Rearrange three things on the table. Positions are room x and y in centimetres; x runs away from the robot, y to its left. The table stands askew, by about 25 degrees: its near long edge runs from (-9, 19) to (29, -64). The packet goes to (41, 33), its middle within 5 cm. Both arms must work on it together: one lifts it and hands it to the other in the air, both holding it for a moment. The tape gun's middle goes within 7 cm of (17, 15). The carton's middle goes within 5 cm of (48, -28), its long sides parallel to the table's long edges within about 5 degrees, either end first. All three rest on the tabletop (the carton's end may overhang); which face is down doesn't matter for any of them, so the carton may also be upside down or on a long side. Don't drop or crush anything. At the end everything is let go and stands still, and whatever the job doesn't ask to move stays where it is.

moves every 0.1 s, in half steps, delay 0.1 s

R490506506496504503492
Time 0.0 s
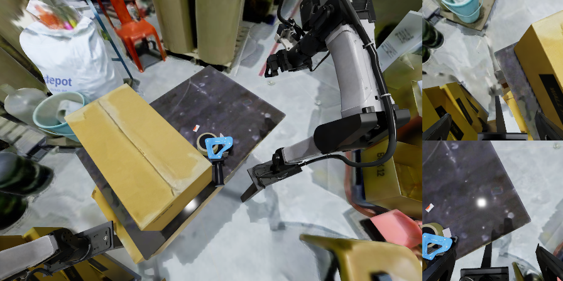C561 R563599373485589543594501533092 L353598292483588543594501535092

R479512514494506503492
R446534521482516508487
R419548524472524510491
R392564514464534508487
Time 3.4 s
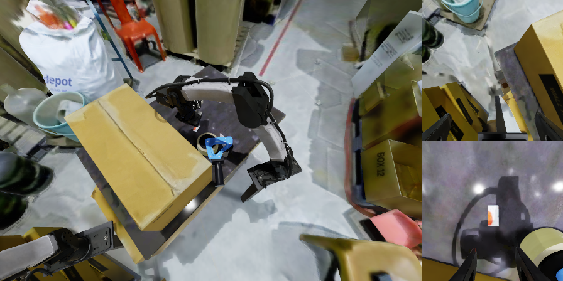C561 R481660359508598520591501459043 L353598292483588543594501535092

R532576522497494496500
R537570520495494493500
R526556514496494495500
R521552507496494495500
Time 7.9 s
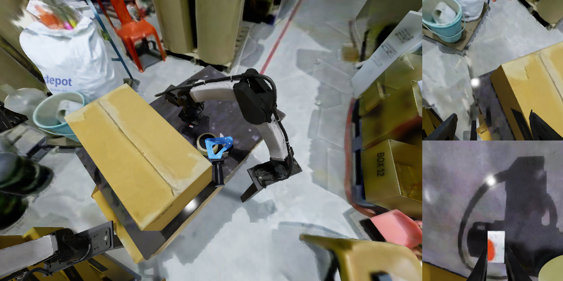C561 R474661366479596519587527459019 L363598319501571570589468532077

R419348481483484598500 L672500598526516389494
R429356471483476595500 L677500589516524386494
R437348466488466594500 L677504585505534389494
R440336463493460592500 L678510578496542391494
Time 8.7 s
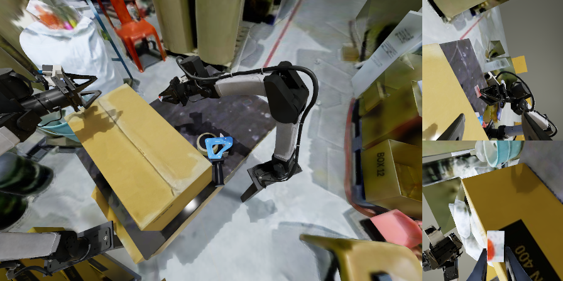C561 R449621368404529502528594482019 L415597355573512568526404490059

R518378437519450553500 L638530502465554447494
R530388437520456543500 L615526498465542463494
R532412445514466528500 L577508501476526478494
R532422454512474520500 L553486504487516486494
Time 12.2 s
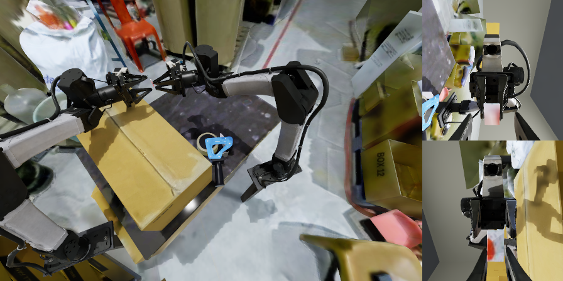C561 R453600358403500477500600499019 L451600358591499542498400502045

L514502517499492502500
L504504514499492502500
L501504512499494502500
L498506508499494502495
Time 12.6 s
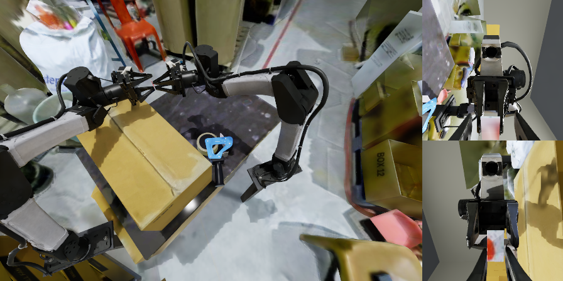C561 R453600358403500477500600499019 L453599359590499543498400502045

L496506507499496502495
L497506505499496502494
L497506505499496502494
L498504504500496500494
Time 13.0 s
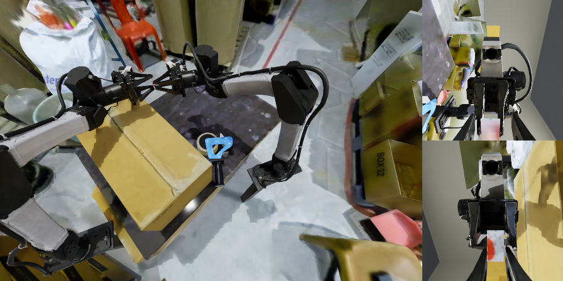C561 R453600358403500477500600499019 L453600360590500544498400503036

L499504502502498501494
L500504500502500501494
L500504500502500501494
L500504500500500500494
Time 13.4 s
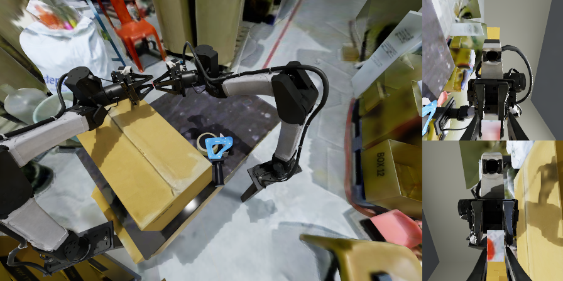C561 R453600358403500477500600499019 L452600360589500545498400502027

L500504500500500500494
L500504500500500500494
L500502500500500500494
L499502497500500500494
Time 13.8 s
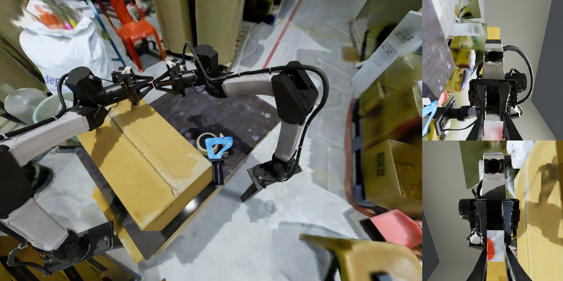C561 R453600358403500477500600499019 L452600361589500545498400503019

L499500497500500500494
L499500497500500500495
L499500497500500500495
L499500497500500500507
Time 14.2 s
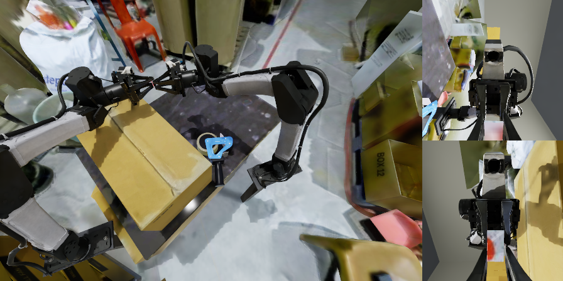C561 R453600358403500477500600500019 L452600361589500545498400502019

L499502497
L501500498
hold
hold
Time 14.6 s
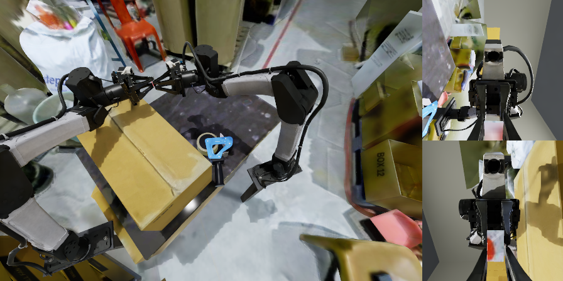C561 R453600358403500477500600500019 L452600361589500545498400502019

R500502500498500499519
R502502501498500499519
R500500500500500500511
hold
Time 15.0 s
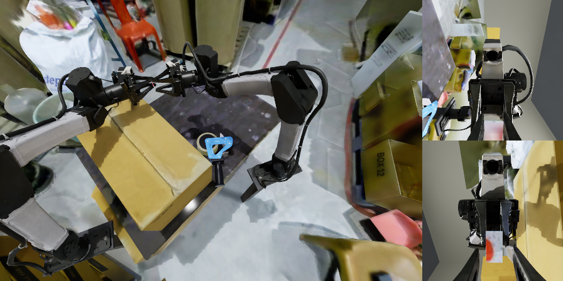C561 R452600358403500477500600499037 L452600361589500545498400502019

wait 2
R516498504 L485500494
R530498507 L472500489
R560512494520500497500 L433500482498496504500
R588522480540500494500 L399490473499492506500
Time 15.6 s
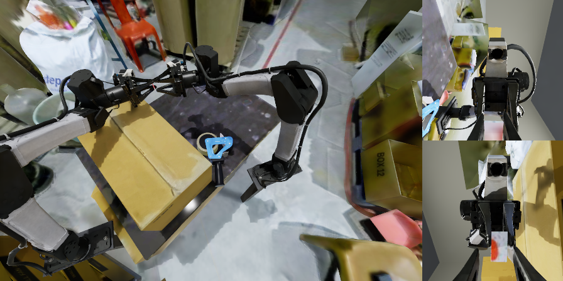C561 R455604360403503478503600498037 L451604359589502545499400506019

R589520446573494496500 L353480473501482512500
R574514422598486499500 L334478474503476515500
R560522410615476498500 L329484476500470521500
R554532409624472497500 L330494478498466524500
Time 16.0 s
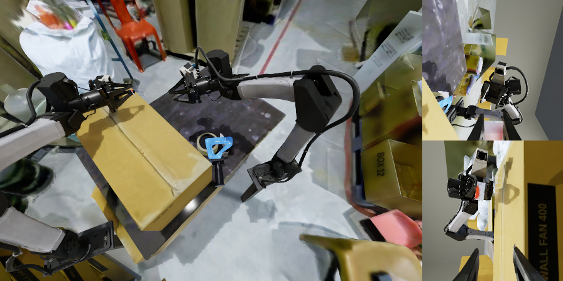C561 R468610350405520476512595529037 L426605356581513557505401515019

R556530414630464500500 L333498476500464525500
R562526420630460500500 L333500476501462528500
R570522429629454502507 L331504472498458529500
R575520434626448502507 L330506469497456530500
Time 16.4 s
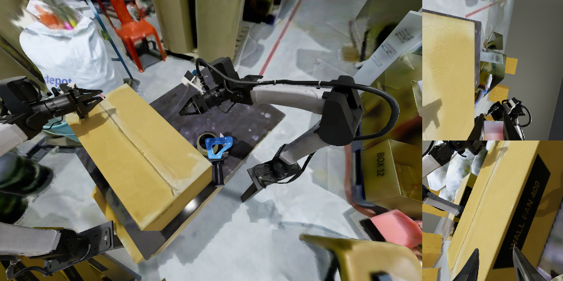C561 R478615335413541473507565576041 L399609352566528570512404527019

R578524440620440501507 L329508462495456531500
R577528442616436499500 L331512456491456534500
R572536446610428498506 L335518447485456535500
R571542450605422495500 L337516444484458537500
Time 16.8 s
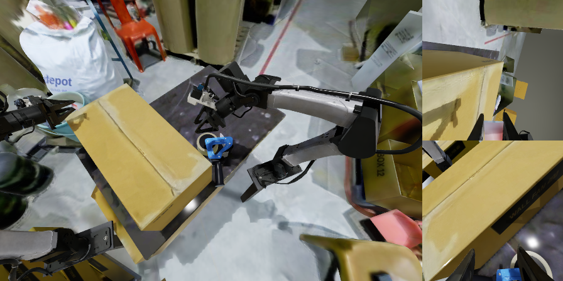C561 R491619324424559473480519596049 L373616343544546577515411544019

R563552455597416493506 L345524439477466542500
R557556458591410492500 L351534435471472546500
R550558463583406490505 L389568444459494551500
R546562466576402489500 L421608457446514550500
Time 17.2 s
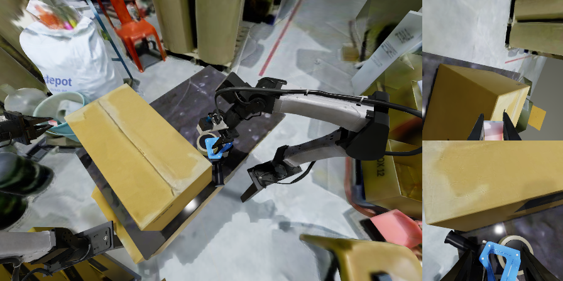C561 R501628314443577471440485579056 L354625331524567570520426564019

R540566472567398489506 L468642478441538545500
R539570474562396486500 L498652492443552542500
R536572479553400486500 L522646505454558534500
R536574481545402484500 L531640510462558527500
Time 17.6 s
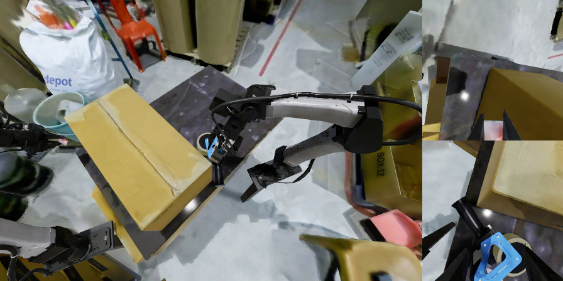C561 R507639308466590472409475532061 L355650326524590537547456577019

R533574486535418485500 L520622509475544521500
R532574488527432487500 L514606508484532516500
R527558492516456491500 L503576506493518512500
R520544497510472494500 L504564493493508505500
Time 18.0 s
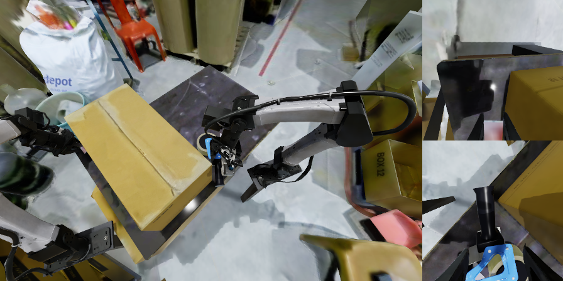C561 R511650305482596476402481494061 L359667328523595523565468569019

R513526498505486498500 L500546491494502503500
R511518497504492497500 L499532493495500502500
R511512497501494498500 L500522496
R509510496 L500518496
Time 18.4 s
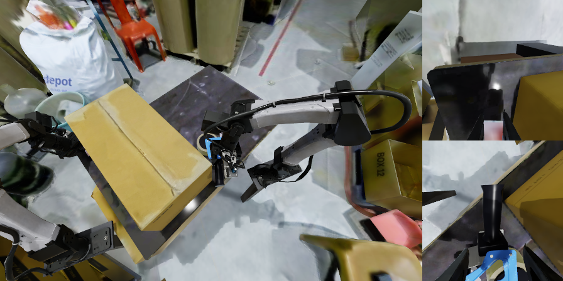C561 R512652306484596478402481489061 L359671327522595521567469568019

R509510496 L500518496
R509510496 L500518496
R509508496 L500518496
R504504497 L500514496
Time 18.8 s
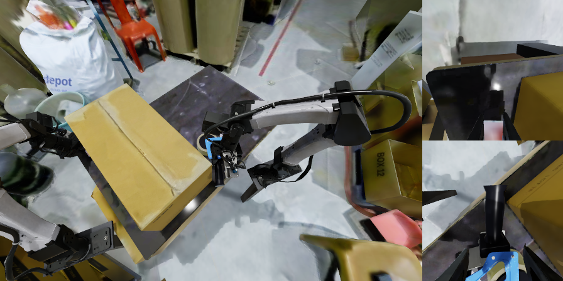C561 R513653305485596477402482488061 L359672327522595521567470568019

L499508497
hold
hold
hold
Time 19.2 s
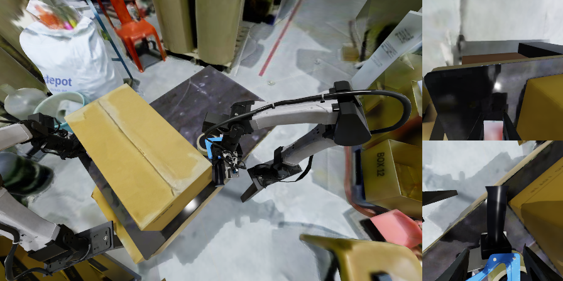C561 R513653305485596477402482487061 L359673327522596520567471568019

R498502495500502500500 L499500502500500500515
R494508490 L500500500500500500515
R491516488500506500500 L499498502500500500509
R491524491499508497500 L499498502
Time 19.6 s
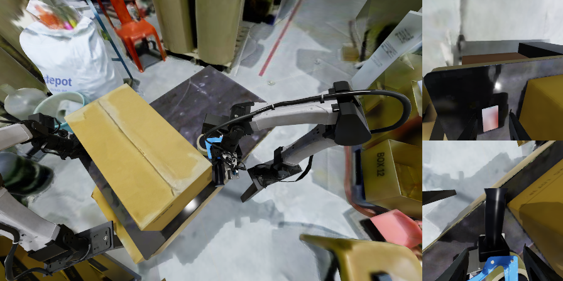C561 R512654304483596477403480485061 L359674327522596519567471569033

R491550495498508495500
R489574499499508493500
R494580499499508493500 L497492501
R496574498499506493500 L497484501
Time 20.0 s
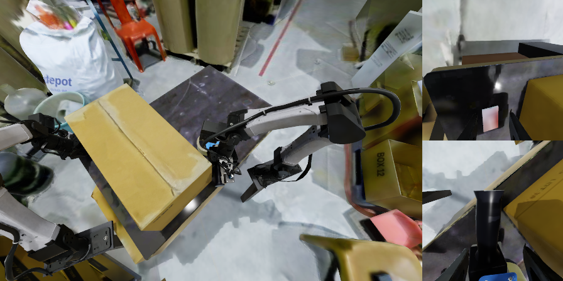C561 R508664303482596478403479487061 L359674327522596519567471569033

R500552500499506493500 L493462487499498497500
R501538498499506493500 L488442480500496496500
R501520498498504495500 L483414448506488489500
R499510497497504496500 L476390423510480485500
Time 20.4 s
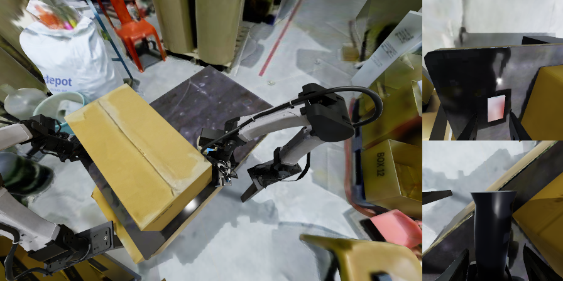C561 R508671303484596478403481487061 L360672321526596512565473571033

R499506497499504497460 L493388391515472476500
R499504497499504497460 L522410375516472470500
R496502498498504499460 L569426385525482466491
R498502499499504497467 L597428405536492467491
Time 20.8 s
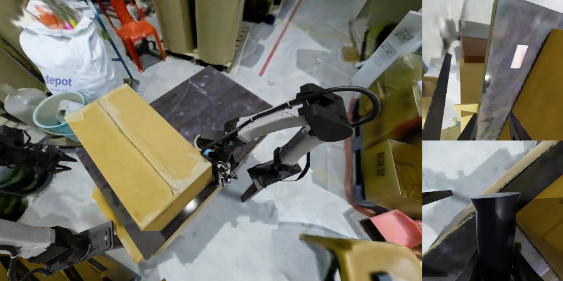C561 R508671303484596478403481488034 L362658300535592520549464579029

R500502500499504497467 L625418438551510473489
R500502500499504497467 L636412460562520479494
R500494500 L643410464570526481491
R502486501 L648412453573530478493
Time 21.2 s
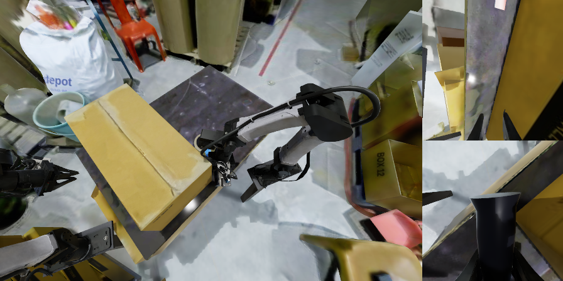C561 R508671303484596478402481489034 L381647289545580540549441564016

R522466510502502496490 L639428457569528478492
R542448518506502494490 L634442463564526478495
R576428532513500500490 L605460482543516475491
R592416548522498510490 L579472493521506475494
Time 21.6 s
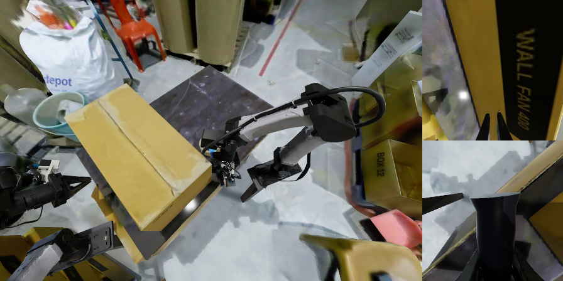C561 R518667303494597477401492490034 L401638284555559559555421528000

R536412526519490536490 L547484501502500476500
R472420496514482553490 L529492497494496481500
R468494483501486532490 L514496499494494485500
R505562478489492503490 L508496498498496492500
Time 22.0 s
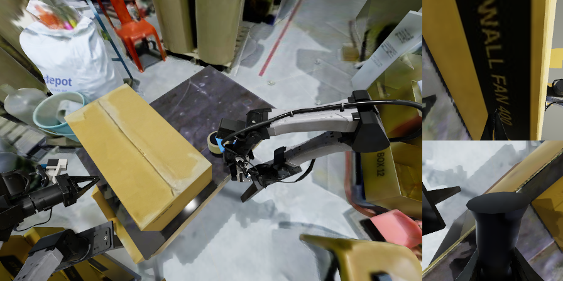C561 R521657304477596483404475487034 L407637284560553560549417526000

R535592482487498486490 L504498497498496495500
R532578488491498488490 L502498496
R516542491493498496490 L502496496
R511522492495498497490 L504496497
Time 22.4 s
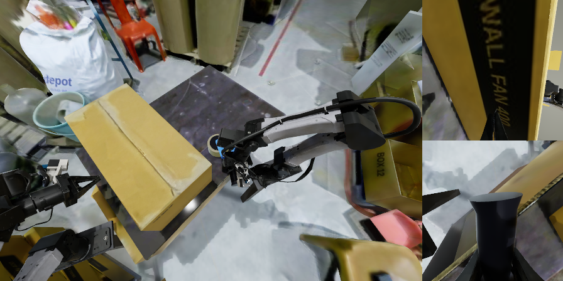C561 R525670302484597480403481487034 L407637284560553560547416528000

R508510493494500499490 L504498497
R508510493
R508508493
R510506494
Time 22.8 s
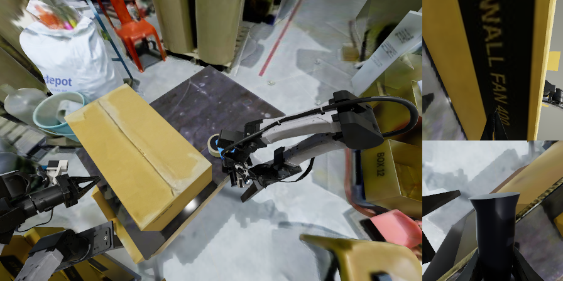C561 R525671302484597480403481487034 L407637284560553561546416528000

R509506496
R509506496
R509506496
R509506496
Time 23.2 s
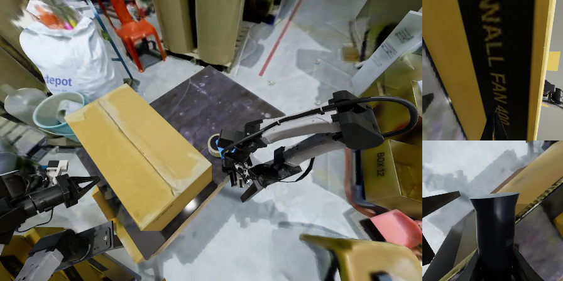C561 R525671302484596478403481488034 L407636284560553561546416527000

R508504498
R505502498
R505502498
R505502498
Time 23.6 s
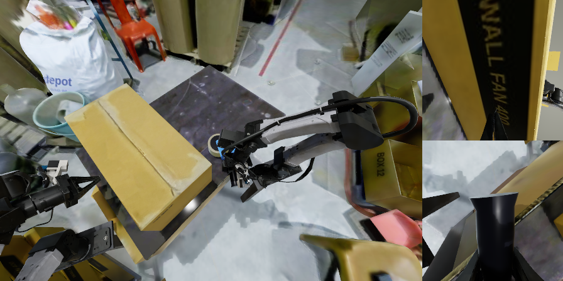C561 R525671302483596478403480487034 L407636284560553561546416527000

R505502498
R504502497
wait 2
R503500499501500498525
R503500499501500498525
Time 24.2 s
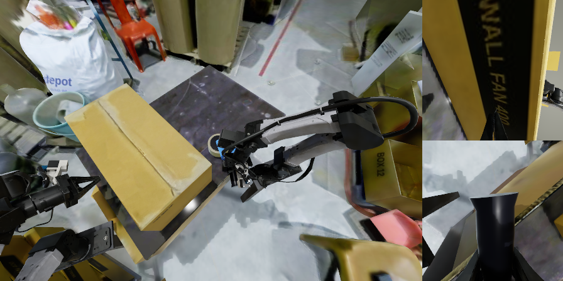C561 R525671302483596478403480487036 L408636284560553561546416527000

R502500501501500498522
R481490506503500506500
R478488506502500508500
R481488506503500506500
